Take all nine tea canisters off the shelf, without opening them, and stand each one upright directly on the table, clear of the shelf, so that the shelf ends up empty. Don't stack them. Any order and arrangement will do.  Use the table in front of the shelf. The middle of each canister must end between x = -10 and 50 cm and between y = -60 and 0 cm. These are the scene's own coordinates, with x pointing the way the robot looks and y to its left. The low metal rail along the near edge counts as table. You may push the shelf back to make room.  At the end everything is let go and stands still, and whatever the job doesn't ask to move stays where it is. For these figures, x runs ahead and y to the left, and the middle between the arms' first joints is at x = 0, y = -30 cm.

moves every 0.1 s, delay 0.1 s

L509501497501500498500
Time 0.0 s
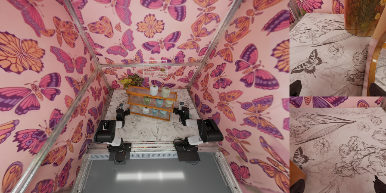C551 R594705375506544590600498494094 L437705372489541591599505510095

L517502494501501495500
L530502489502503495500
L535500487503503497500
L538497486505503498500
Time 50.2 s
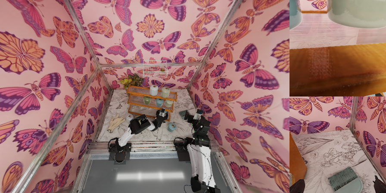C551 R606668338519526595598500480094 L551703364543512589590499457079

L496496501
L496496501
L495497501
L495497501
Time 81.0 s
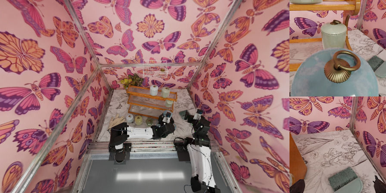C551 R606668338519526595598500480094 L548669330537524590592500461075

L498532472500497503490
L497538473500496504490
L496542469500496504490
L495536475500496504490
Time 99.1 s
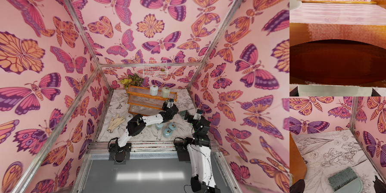C551 R606668338519526595598500480094 L560673370521523595597501478075

L500486500504501499490
L500486500504501499490
L500486500504500498490
L500486500503500498490
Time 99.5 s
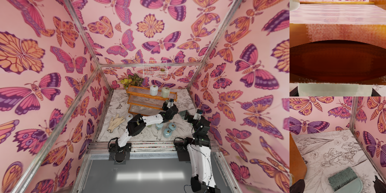C551 R606668338519526595598500480094 L560673370522522595597502477075

L500486500503500498490
L500486500503500498490
L500486500503500498490
L500486500503500498490
L500486500503500498490
L500487500503500498490
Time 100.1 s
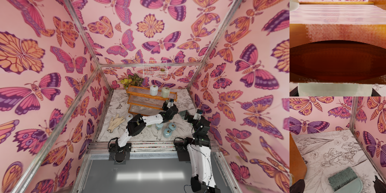C551 R606668338519526595598500480094 L561673370522522595597503477075

L500487500502500497490
L500487500502500497490
L500488500502500497490
L500488500502500496490
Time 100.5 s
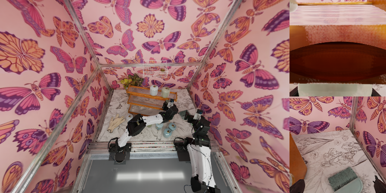C551 R606668338519526595598500480094 L561672370522522595597504477075

L500488499502500496490
L500488500502500496490
L500488500502500496490
L500488500502500496490
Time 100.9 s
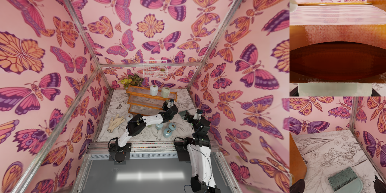C551 R606668338519526595598500480094 L561672370522521595597504477075

L500488499502500496490
L500475499502499496490
L500463498503500496490
L498463492503500496490
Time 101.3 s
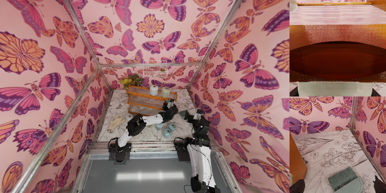C551 R606668338519526595598500480094 L561672370522521595597505476075

L496464487503500495490
L489464475503501494490
L482465463503502493490
L481465462503502493490
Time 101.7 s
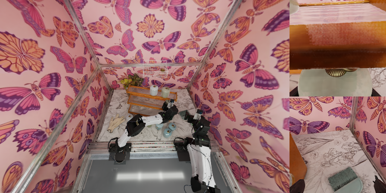C551 R606668338519526595598500480094 L559672367523523595597508475075

L481466461503503491490
L479468463503503490490
L475471461503503490490
L482470470503502489490
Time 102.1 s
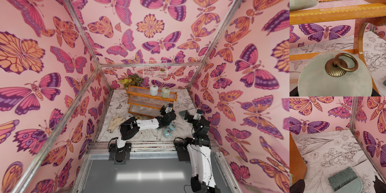C551 R606668338519526595598500480094 L553671354528525593595510469075

L483474470503502489490
L482477469503503488490
L477482463502503489490
L483477471502502488490
